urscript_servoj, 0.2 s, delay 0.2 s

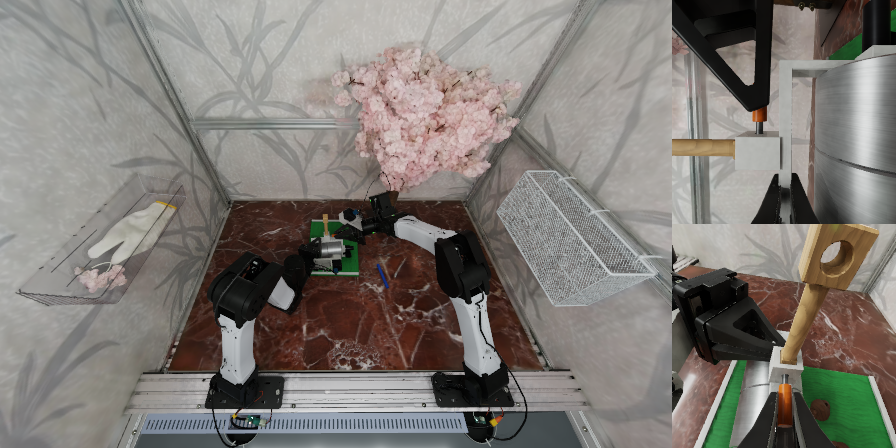R joints 24 134 102 -14 -60 -49, 447 51 136, -3 94 -35, 99 8 12, 9. L joints -23 118 34 79 -3 87, 435 120 114, 93 -35 -7, -8 -2 -100, 8. Camera -54 58 797, 64 0 -77, -1 -100 0
servoj([0.4113, 2.3323, 1.7826, -0.2452, -1.0534, -0.8547]) # right
rq_move(231) # right
servoj([-0.4036, 2.0601, 0.5980, 1.3756, -0.0532, 1.5178]) # left
rq_move(234) # left

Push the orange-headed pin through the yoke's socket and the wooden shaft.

servoj([0.4300, 2.3422, 1.7955, -0.2168, -1.0395, -0.8324]) # right
rq_move(255) # right
rq_move(255) # left
